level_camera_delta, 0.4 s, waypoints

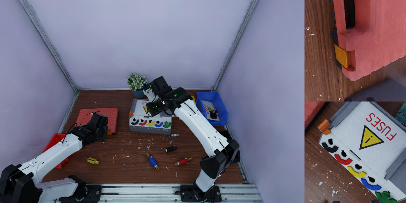R -3 586 446, -33 83 45, 81 0 58, 32. L -286 749 411, -5 82 58, 0 -58 82, 16. Camera 877, -1 77 64, 100 1 0

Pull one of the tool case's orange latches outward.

R500500500500500500501 L498523498494500495501
